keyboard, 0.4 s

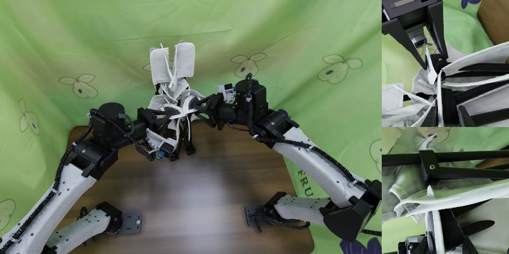R 21 523 377, -84 36 40, 32 93 -17, 34. L -67 521 342, 75 29 60, -22 96 -20, 24. Camera 866, 1 86 51, 100 -1 0

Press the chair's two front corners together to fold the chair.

R> a1 f3 w1 k1 z27 L> a1 r1 i1 z38
